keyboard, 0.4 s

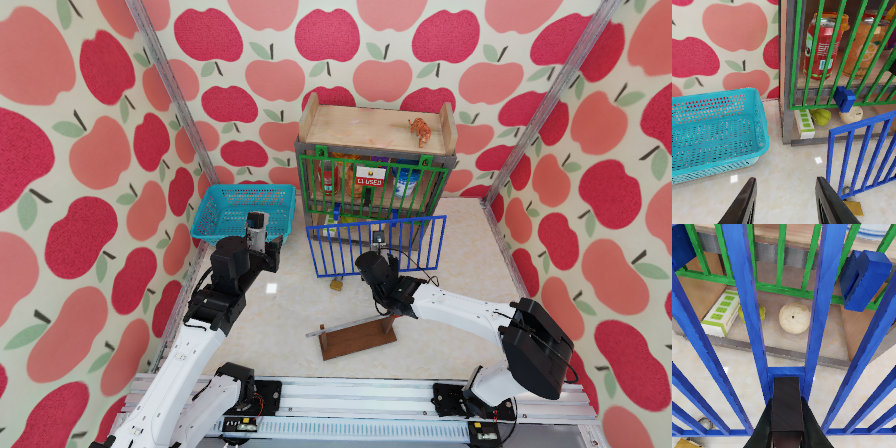R 122 705 444, 3 46 89, 99 -10 2, 17. L -165 582 416, 25 34 91, 97 0 -26, 41. Camera 867, 0 78 62, 100 0 0

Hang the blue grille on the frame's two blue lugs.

R> a20 f23 w19 i4 e3 x17
